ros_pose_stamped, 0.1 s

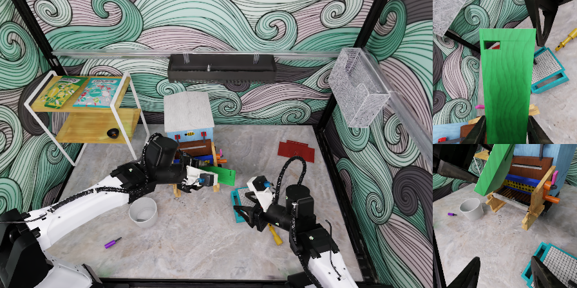R 223 -141 208, 53 76 -37, 78 -61 -16, 56. L 295 -38 252, 35 -79 -50, -74 9 -66, 44. Camera -124 -68 885, 65 1 -76, 1 -100 0
right_pose: {position: {x: 0.2225, y: -0.1412, z: 0.2080}, orientation: {x: -0.763, y: -0.321, z: -0.473, w: 0.302}}
right_gripper: {position: 0.0558}
left_pose: {position: {x: 0.2955, y: -0.0377, z: 0.2522}, orientation: {x: 0.457, y: -0.736, z: 0.494, w: 0.069}}
left_gripper: {position: 0.0443}

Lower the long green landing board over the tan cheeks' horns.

right_pose: {position: {x: 0.2235, y: -0.1422, z: 0.2058}, orientation: {x: -0.764, y: -0.330, z: -0.475, w: 0.288}}
right_gripper: {position: 0.0566}
left_pose: {position: {x: 0.2893, y: -0.0277, z: 0.2288}, orientation: {x: 0.553, y: -0.729, z: 0.397, w: 0.072}}
left_gripper: {position: 0.0000}
